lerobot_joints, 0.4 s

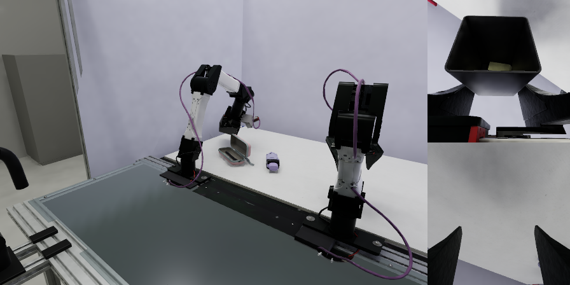R joints 8 59 49 -53 -9 -33, 214 -263 134, 40 21 -89, -66 74 -13, 93. L joints 1 110 85 -45 -30 74, 414 436 124, 28 51 -81, -84 -28 -47, 75. Camera -708 -440 511, 72 61 -34, 65 -76 0
{"right_j1.pos": 8.5, "right_j2.pos": 59.4, "right_j3.pos": 48.6, "right_j4.pos": -53.2, "right_j5.pos": -9.5, "right_j6.pos": -32.5, "right_grip.pos": 100, "left_j1.pos": 1.3, "left_j2.pos": 110.0, "left_j3.pos": 85.1, "left_j4.pos": -45.0, "left_j5.pos": -30.3, "left_j6.pos": 73.6, "left_grip.pos": 81}

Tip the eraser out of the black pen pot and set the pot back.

{"right_j1.pos": 8.5, "right_j2.pos": 59.4, "right_j3.pos": 48.6, "right_j4.pos": -53.2, "right_j5.pos": -9.5, "right_j6.pos": -32.5, "right_grip.pos": 100, "left_j1.pos": -2.8, "left_j2.pos": 123.6, "left_j3.pos": 100.7, "left_j4.pos": -60.7, "left_j5.pos": -47.1, "left_j6.pos": 80.0, "left_grip.pos": 36}
